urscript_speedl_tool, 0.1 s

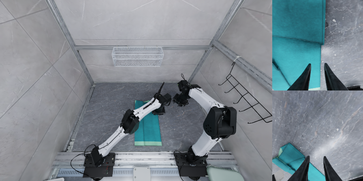R 346 686 425, -1 99 16, 74 11 -67, 34. L 186 750 361, 10 99 4, 99 -10 -4, 33. Camera 799, 0 77 64, 100 0 0

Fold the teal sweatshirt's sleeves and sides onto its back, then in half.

speedl(in_tool([0.001, 0.005, -0.003, 0.00, 0.00, 0.00]), a=5) # right
rq_move(163) # right
speedl(in_tool([0.004, 0.002, 0.005, -0.03, -0.02, -0.01]), a=5) # left
rq_move(163) # left
